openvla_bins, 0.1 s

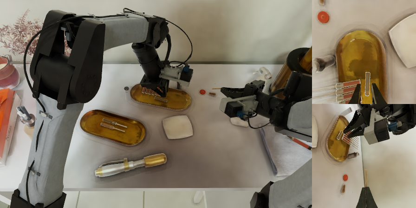R 198 -39 621, -71 -37 59, 9 -89 -45, 2. L 26 -39 705, 34 65 68, -32 76 -57, 18. Camera 573, 0 -62 -78

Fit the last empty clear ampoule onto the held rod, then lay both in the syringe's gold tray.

128 128 128 128 128 128 0 128 128 128 128 128 128 49
